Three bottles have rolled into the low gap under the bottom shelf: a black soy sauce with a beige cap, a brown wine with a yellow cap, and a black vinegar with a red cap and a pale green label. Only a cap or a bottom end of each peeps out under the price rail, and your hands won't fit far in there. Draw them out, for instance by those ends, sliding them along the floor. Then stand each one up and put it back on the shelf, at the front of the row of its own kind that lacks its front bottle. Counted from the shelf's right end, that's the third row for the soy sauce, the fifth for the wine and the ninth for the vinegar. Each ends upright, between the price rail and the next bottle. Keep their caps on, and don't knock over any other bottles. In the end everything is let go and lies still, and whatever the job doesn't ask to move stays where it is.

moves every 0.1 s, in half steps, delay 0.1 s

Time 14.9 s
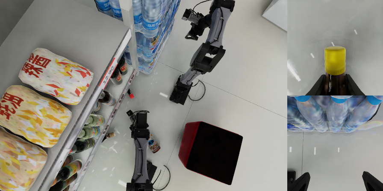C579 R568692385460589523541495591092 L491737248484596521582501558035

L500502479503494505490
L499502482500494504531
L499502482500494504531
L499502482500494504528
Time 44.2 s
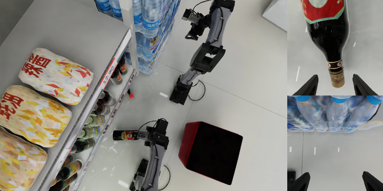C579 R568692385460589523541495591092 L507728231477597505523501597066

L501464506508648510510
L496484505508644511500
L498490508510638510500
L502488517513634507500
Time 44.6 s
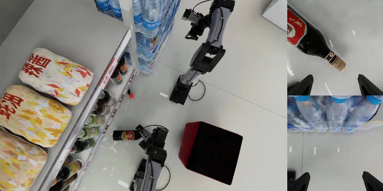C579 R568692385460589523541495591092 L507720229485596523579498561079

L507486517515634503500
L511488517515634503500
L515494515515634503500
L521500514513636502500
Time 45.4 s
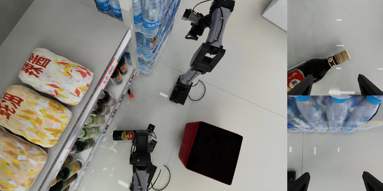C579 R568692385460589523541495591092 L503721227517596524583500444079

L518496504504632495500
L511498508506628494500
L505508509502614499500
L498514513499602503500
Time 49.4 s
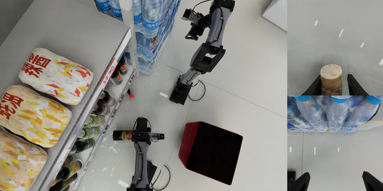C579 R568692385460589523541495591092 L506739228522598497499498400028

L505514504503492496472
L505514504503494496473
L505514504503494496473
L506514503503494496490
L506514503503494496490
L505514504503494496490
L505514504503494496490
L506514503503494496490
L506514503503494496490
L505514504503494496490
L513484502504494482490
L519452501503496469490
L524428514506490458490
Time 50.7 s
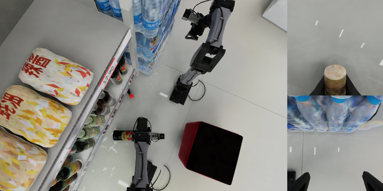C579 R568692385460589523541495591092 L506738229522597498499498400027

L524408528509484450490
L523402542510476444490
L522402552509472442490
L515402560510466444490
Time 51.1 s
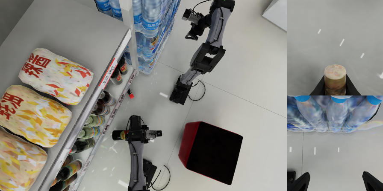C579 R568692385460589523540495591092 L505728234541591504510500400027

L511406567510464444490
L503410569512462448490
L502410570515460448490
L497406577522460449490
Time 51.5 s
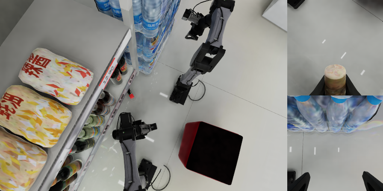C579 R568692385460589523540495591092 L504719242554583514524500403027

L492402586527460449490
L486394592535462451490
L481388595541462455490
L479386582542464456490
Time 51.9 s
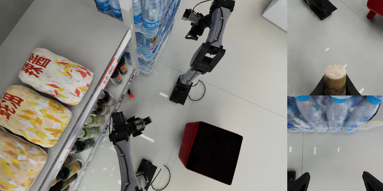C579 R568692385460589523540495591092 L500711252563571532545500411027

L478382572548464458490
L478376564551466461490
L477376558553468464490
L475374555555470468490
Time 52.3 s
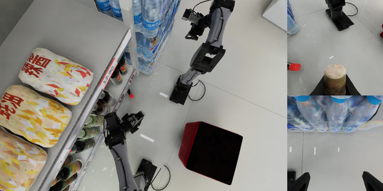C579 R568692385460589523540495591092 L495704259563559551563500423027

L472372554556470474490
L470372546559472479490
L472370540563472482490
L467366536565470485490
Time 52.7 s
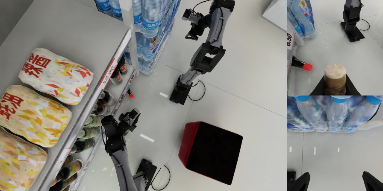C579 R568692385460589523540495591092 L491699264556547568577500436027

L462362535567466489490
L457356535569462492490
L452350533572458495490
L453342526577456499490
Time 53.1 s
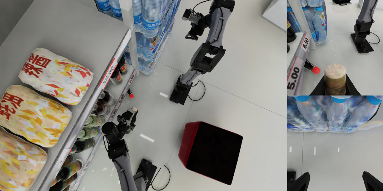C579 R568692385460589523540495591092 L488695267548535581586499449027

L458336519582454501490
L465328510588454502490
L470320503591454503490
L471324497589454504490
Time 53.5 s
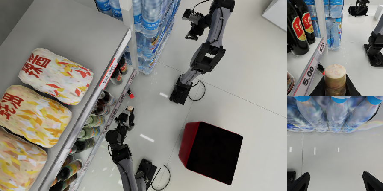C579 R568692385460589523540495591092 L482692269527520594596501472027

L466328489588450502490
L468318483586450503490
L470308478586450503490
L475286471588452502490
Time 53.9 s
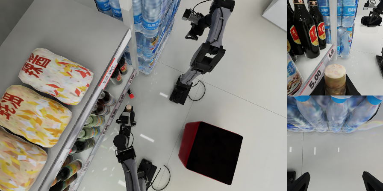C579 R568692385460589523540495591092 L481690271509510599600502491027

L481262460593452504490
L482230451599452503490
L482200442608452502490
L474178432615448498490
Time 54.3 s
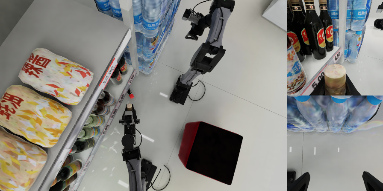C579 R568692385460589523540495591092 L482687272492506600600504508027

L467162427621446496490
L466176434615442494490
L468194438607440492490
L473222442599438489490
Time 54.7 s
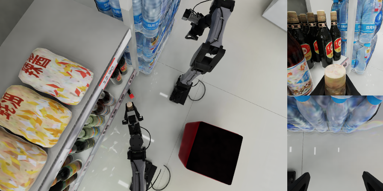C579 R568692385460589523540495591092 L483675274473496596596505527027

L475252445590438485490
L473270446586436482490
L472276440584438479490
L472276436584438479490
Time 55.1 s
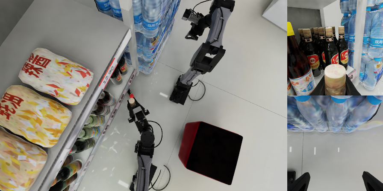C579 R568692385460589523540495591092 L486667278452490587587509548027

L474278432584440479490
L476286431582444480490
L479302432579446482490
L487330452570458487490
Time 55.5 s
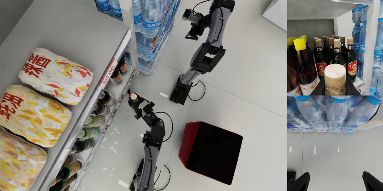C579 R568692385460589523540495591092 L487656281433481572572508569027

L495356471562468489490
L487362473560482488490
L478356469560490488490
L451352456560492488490
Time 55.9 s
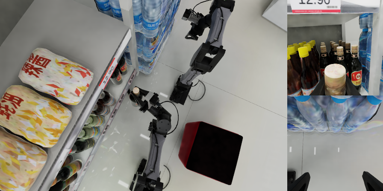C579 R568692385460589523540495591092 L489653286424478562561509578027

L432352455560494488490
L436366453556496490490
L452382453553498492490
L477386453553506494490
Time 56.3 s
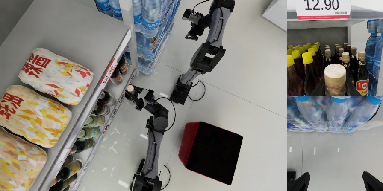C579 R568692385460589523540495591092 L481649286420478556556507583027

L490382453555508493490
L493382454555510493490
L494382455555510493490
L493380454558510493490
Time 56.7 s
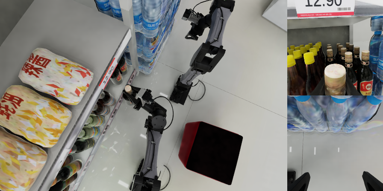C579 R568692385460589523540495591092 L481649287420478556555508583027

L493380454558510493490
L495378453558510493490
L495378453558510493490
L489362442571510496490
L483346432586512499490
L478342435588514502490
L475342441584514508490
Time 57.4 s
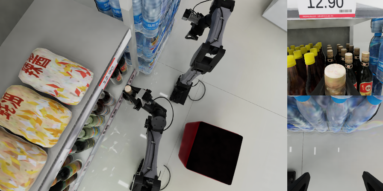C579 R568692385460589523540495591092 L480647286420475555556503583027

L465352448576514511490
L460358456573512513490
L457362460572514511490
L456360460574514510490
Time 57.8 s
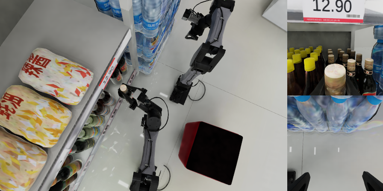C579 R568692385460589523540495591092 L475646287421471553555502583027

L457360462571516509490
L458360466569516510490
L459360467568518511490
L462362468566518512490
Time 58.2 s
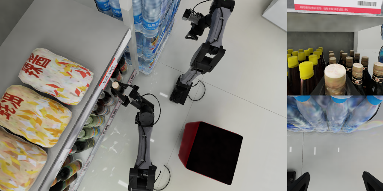C579 R568692385460589523540495591092 L466647291420468551554501584027

L459366467565516510490
L458366466565514510490
L465368462566514507490
L472370456564514504490
